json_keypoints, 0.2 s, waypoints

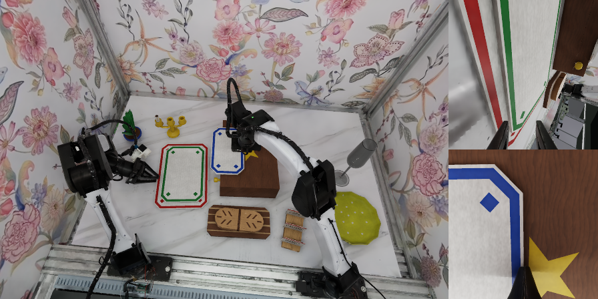R 428 -1 107, 31 1 -95, 5 -100 0, 0. L 301 327 43, 0 -86 -52, 6 -52 85, 27. Camera -101 41 899, 54 4 -84, 9 -100 2
{"right": {"points": [390.5, -2.5, 221.0, 427.1, 9.2, 106.9, 428.2, -10.7, 107.0]}, "left": {"points": [300.4, 429.5, 105.3, 302.3, 314.7, 63.3, 299.5, 339.1, 22.9]}}

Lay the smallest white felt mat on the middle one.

{"right": {"points": [390.9, -2.8, 218.2, 426.6, 8.3, 103.8, 427.7, -11.7, 103.9]}, "left": {"points": [311.6, 414.6, 117.1, 323.7, 297.7, 82.9, 320.0, 319.8, 40.1]}}
